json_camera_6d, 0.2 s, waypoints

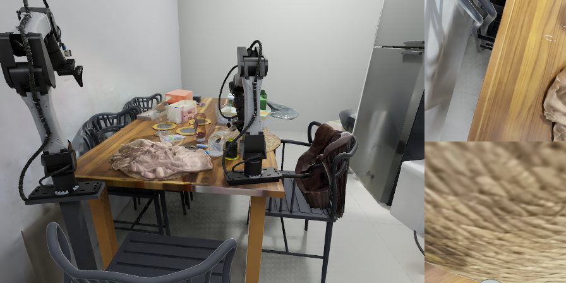R 165 -14 1100, 22 97 12, 78 -25 58, 17. L -548 -215 912, -5 65 76, 99 -7 13, 93. Camera 451, 0 -93 -37
{"right": {"position": [0.165, -0.014, 1.100], "rotation": [-0.589, 0.032, 0.807, 0.778, -0.247, 0.577], "gripper": 0.017}, "left": {"position": [-0.548, -0.215, 0.912], "rotation": [-0.140, -0.755, 0.641, 0.989, -0.074, 0.130], "gripper": 0.093}}

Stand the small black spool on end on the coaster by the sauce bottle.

{"right": {"position": [0.153, -0.034, 1.101], "rotation": [-0.567, -0.062, 0.822, 0.805, -0.254, 0.536], "gripper": 0.013}, "left": {"position": [-0.548, -0.215, 0.912], "rotation": [-0.140, -0.755, 0.641, 0.989, -0.074, 0.129], "gripper": 0.093}}
